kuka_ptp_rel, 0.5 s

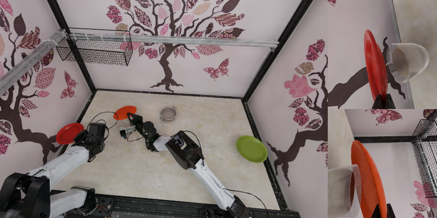R joints 49 155 101 63 0 -90, 452 216 103, 65 75 14, -10 -10 99, 8. L joints -5 69 30 -13 -57 44, 265 426 127, 40 81 -43, -22 -37 -90, 6. Camera -83 -21 805, 65 4 -76, 7 -100 1

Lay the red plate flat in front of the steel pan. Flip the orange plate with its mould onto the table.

R: PTP_REL {A1 -0.02, A2 -6.03, A3 -1.65, A4 -8.38, A5 -0.19, A6 -0.02}
R: GRIP(0.0)
L: PTP_REL {A1 -0.08, A2 -0.10, A3 -0.53, A4 1.22, A5 -0.27, A6 0.20}
L: GRIP(0.0)
